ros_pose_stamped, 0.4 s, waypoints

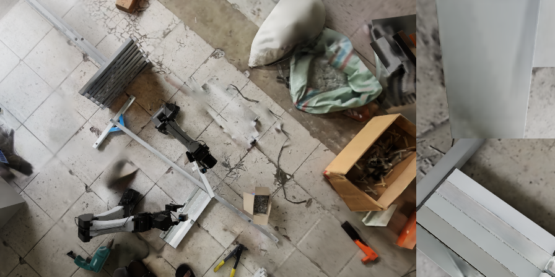R 324 -144 184, 62 28 -74, 43 -90 2, 59. L 243 158 125, -21 -26 -94, -61 -72 33, 25. Camera 326 233 1392, -3 4 -100, 91 42 -1
right_pose: {position: {x: 0.3243, y: -0.1444, z: 0.1839}, orientation: {x: -0.907, y: -0.211, z: -0.356, w: 0.072}}
right_gripper: {position: 0.0591}
left_pose: {position: {x: 0.2433, y: 0.1581, z: 0.1250}, orientation: {x: 0.927, y: -0.337, z: -0.054, w: 0.158}}
left_gripper: {position: 0.0245}

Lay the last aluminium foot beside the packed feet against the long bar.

right_pose: {position: {x: 0.3166, y: -0.0953, z: 0.2261}, orientation: {x: -0.817, y: -0.439, z: -0.329, w: 0.177}}
right_gripper: {position: 0.0596}
left_pose: {position: {x: 0.2798, y: 0.0355, z: 0.1659}, orientation: {x: 0.904, y: -0.242, z: -0.094, w: 0.339}}
left_gripper: {position: 0.0000}
